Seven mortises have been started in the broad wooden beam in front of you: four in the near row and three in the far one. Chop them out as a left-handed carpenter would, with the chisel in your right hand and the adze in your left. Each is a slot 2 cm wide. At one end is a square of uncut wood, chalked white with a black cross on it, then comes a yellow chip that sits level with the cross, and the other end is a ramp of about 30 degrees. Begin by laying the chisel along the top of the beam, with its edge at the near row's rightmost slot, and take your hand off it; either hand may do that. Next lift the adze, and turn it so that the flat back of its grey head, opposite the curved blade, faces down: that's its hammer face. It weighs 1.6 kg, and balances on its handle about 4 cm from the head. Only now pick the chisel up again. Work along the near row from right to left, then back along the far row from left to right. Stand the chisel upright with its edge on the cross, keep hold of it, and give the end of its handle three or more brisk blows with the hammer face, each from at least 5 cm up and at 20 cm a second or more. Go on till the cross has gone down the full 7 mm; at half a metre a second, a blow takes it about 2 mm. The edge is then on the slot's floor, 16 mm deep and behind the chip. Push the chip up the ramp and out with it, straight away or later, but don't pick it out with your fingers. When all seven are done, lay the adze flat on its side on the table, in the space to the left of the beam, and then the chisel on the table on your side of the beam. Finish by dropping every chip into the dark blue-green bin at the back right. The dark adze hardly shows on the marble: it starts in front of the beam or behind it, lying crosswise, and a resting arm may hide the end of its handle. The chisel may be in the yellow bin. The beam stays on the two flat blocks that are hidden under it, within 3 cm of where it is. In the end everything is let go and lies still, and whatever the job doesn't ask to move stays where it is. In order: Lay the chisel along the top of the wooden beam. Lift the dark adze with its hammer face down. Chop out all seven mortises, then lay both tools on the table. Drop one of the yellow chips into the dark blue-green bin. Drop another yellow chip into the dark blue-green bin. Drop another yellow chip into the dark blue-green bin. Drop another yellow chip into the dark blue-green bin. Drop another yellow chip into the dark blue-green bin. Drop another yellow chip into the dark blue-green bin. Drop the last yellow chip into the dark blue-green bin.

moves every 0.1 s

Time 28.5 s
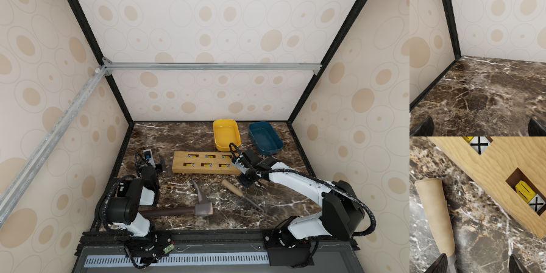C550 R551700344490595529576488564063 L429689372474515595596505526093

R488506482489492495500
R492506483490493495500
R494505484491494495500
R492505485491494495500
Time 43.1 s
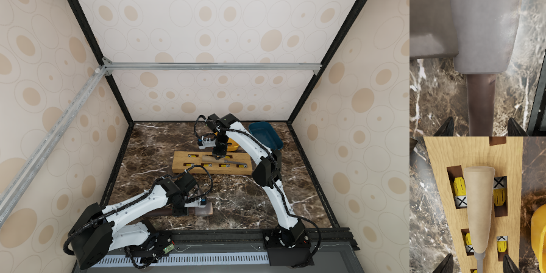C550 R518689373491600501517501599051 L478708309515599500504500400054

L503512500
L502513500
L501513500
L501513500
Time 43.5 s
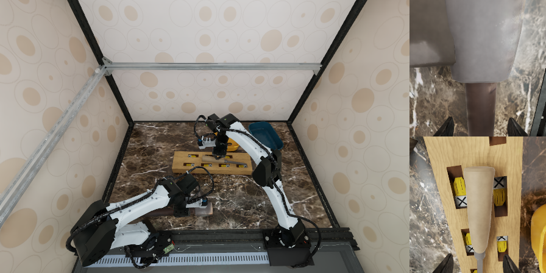C550 R518689373491600501517501599051 L479710309515599500504500400054

L501514501
L500513500
L500514500
L500514500
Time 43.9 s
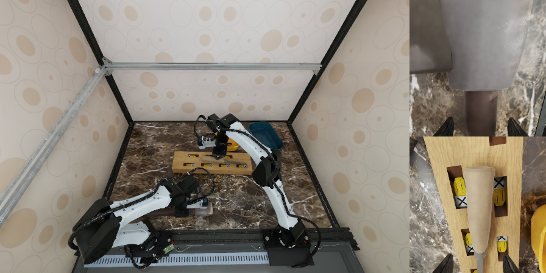C550 R518689373491600501517501599051 L480713309515599500504500400054

L500513500
L500513501
L500513501
L500513500
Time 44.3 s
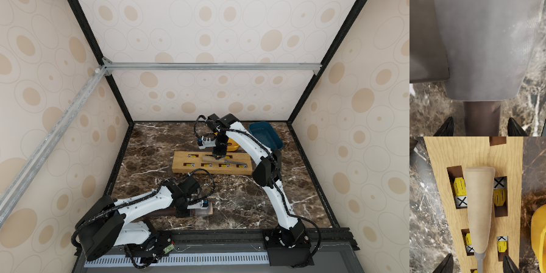C550 R518689373491600501517501599051 L480715310515599500504500400053

L499514500
L499514500
L499513500
L499513500
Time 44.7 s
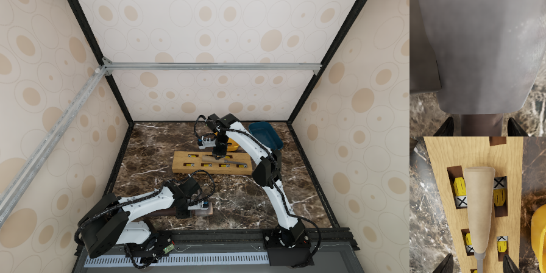C550 R518689373491600501517501599051 L481718309515599500504499400053

L499513500
L498513500
L498514500
L498514500
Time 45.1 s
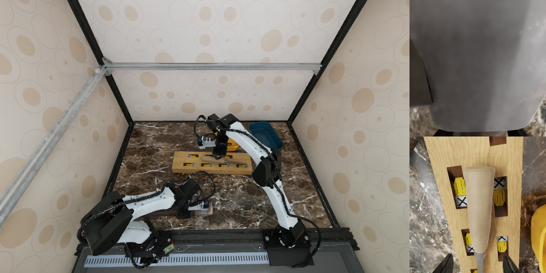C550 R518689373491600501517501599051 L481720310515599500504499400053

L498513500
L500500500500500500500
hold
L500499500
hold
L500499500500500500460
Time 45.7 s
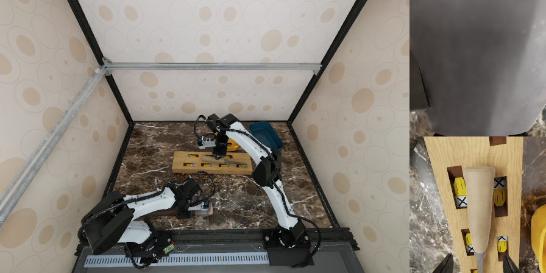C550 R518689373491600501517501599051 L481721310515599500504499400044

L500499500500500500460
L500499501500500500466
L500499500500500500468
L500499500500500500468
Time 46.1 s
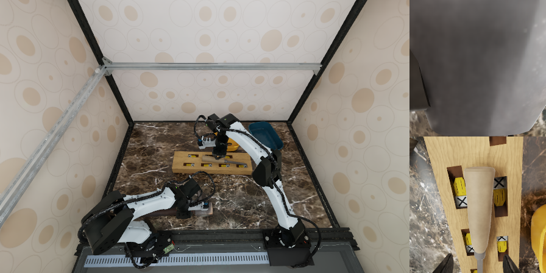C550 R518689373491600501517501599051 L481721310515599500504499400032

L500499500500500500468
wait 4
L500484500
L500470500
L501455501
L505444504502499497490
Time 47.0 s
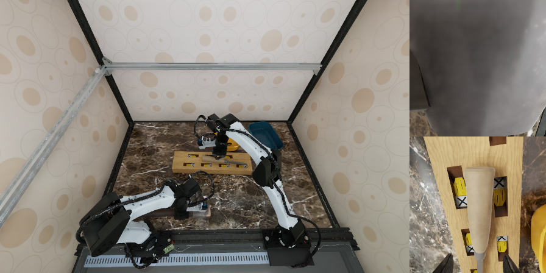C550 R518689373491600501517501599051 L477718307509599495503494400032

L512438515508498491490
L517435523514497487490
L517437531520496482490
L513438536523495481490
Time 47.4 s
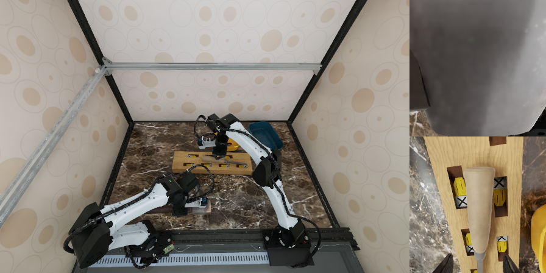C550 R518689373491600501517501599051 L478704307512599497504497400032

L510439542527495479490
L511436547530495478490
L514432554534498477490
L518439550531499480490
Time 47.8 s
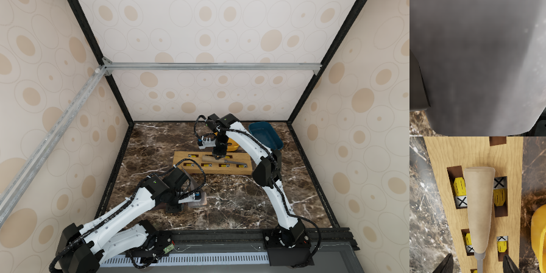C550 R518689373491600501517501599051 L474695312522597511511509401032

L520434554534501479490
L523440548531501481490
L524444545529501482490
L526446542527501482490
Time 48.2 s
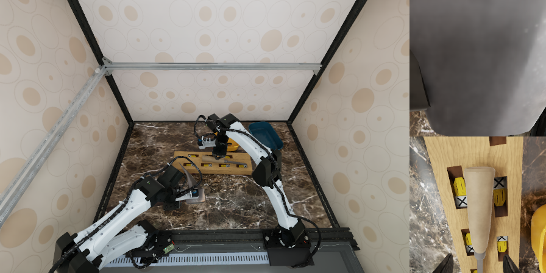C550 R518689373491600501517501599051 L472693314524596516510514401032

L525436551532502480490
L526436551532501480490
L527436550532501480490
L529438547530501480490
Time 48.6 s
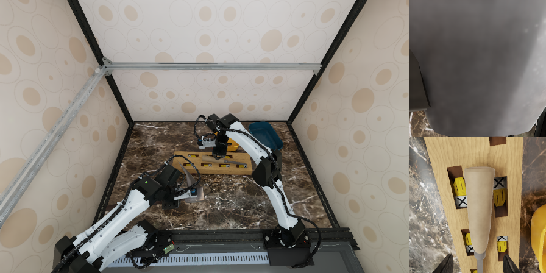C550 R518689373491600501517501599051 L471692316525595518510515402032

L529440546530501481490
L529440546529501480490
L530440546529500480490
L529443545528500481490
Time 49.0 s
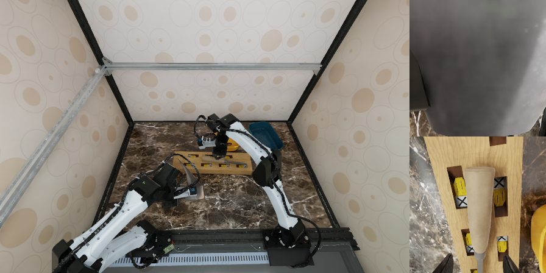C550 R518689373491600501517501599051 L472688318529593523510521403032

L526439550531502480490
L521439555532504481490
L517439558534505482490
L517449550530505485490
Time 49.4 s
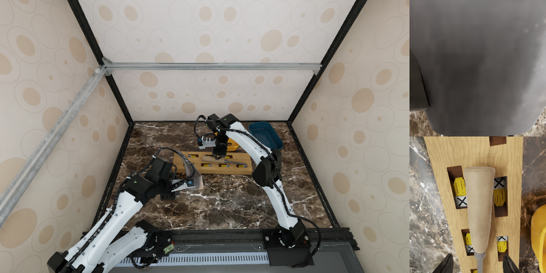C550 R518689373491600501517501599051 L473679325536587534512532406032

L519445550532508485490
L520439552534511485490
L521440548532510485490
L522444545530508486490
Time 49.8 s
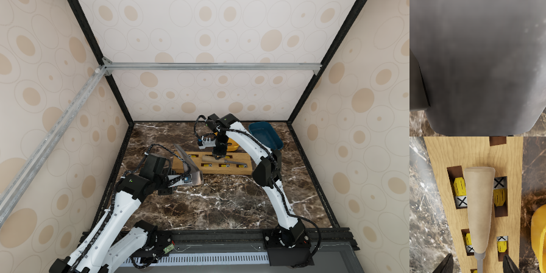C550 R518689373491600501517501599051 L471675330540583540510540409032

L523439549533510486490
L523445544530509486490
L520437552534510486490
L520440549532508486490
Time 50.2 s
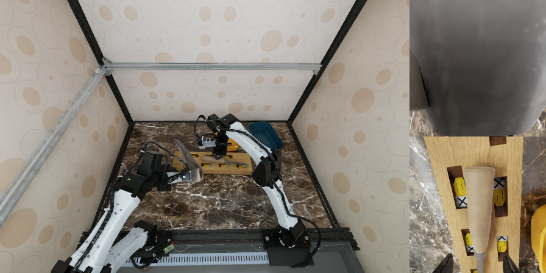C550 R518689373491600501517501599051 L471672333543579544507545411032

L522442545531508486490
L521434549535510486490
L522437544533510487490
L521439542531509487490
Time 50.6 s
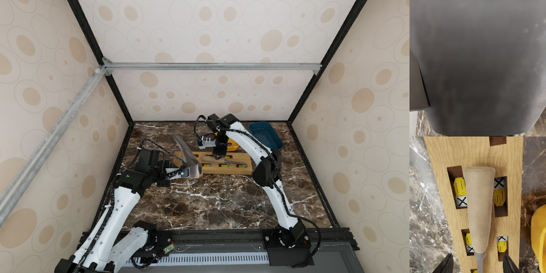C550 R518689373491600501517501599051 L470669338546575548506551414032

L521442538530508488490
L520433544534510487490
L519435543533509487490
L519436542532508487490
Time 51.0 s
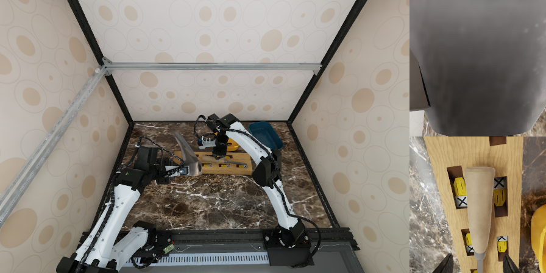C550 R518689373491600501517501599051 L470667341548573549505554416032

L520439538531508488490
L520430543535511487490
L519433542534510487490
L519434541534509487490
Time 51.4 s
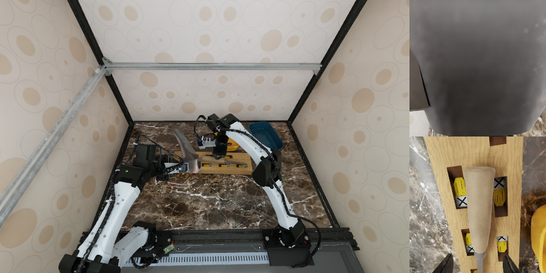C550 R518689373491600501517501599051 L470665344549570551505557418032

L519436536533508488490
L519428541537511488490
L518429540535511488490
L518430539535510488490
